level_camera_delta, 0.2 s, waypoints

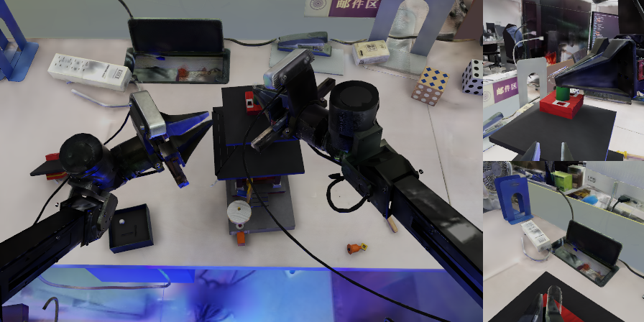R 21 565 435, -69 22 69, 71 1 71, 3. L -68 586 397, 87 -12 48, 48 0 -88, 18. Camera 862, -1 88 48, 100 1 0

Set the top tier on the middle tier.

R499507500500500500499 L500500500500500500499
